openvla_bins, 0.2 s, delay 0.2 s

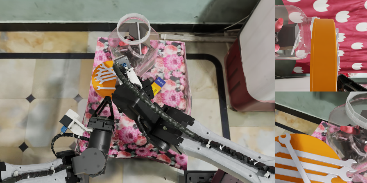R -39 -35 685, -36 -56 75, 91 -40 13, 25. L -83 29 690, 15 -93 34, 1 -34 -94, 19. Camera 919, -1 -32 -95

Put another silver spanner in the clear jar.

127 128 127 129 127 128 61 128 128 128 128 128 128 0
